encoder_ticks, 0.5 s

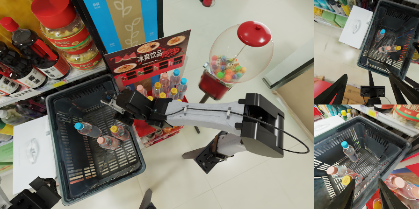R joints 30 93 58 -5 1 0, 395 -4 265, 67 37 -64, 49 -87 0, 50. L joints 13 78 97 -83 5 11, 276 280 424, 44 2 -90, 3 -100 0, 92. Camera 140 3 830, 28 -24 -93, -66 -75 0
2387,3110,2712,1989,2054,2053,50,2201,2931,3149,1099,2107,2168,92

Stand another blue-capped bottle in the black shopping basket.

2305,2973,2626,1923,2052,2055,50,2201,2931,3149,1099,2107,2168,92
